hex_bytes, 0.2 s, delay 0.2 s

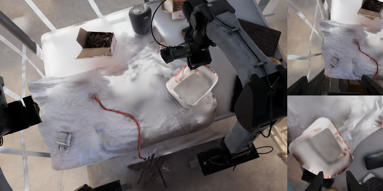R 119 698 356, -9 100 -3, -14 2 99, 39. L -360 540 144, -17 88 44, 95 2 32, 92. Camera 859, -6 94 32, 100 7 0

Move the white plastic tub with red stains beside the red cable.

84C84C89686E7B9672954800800800800800800000
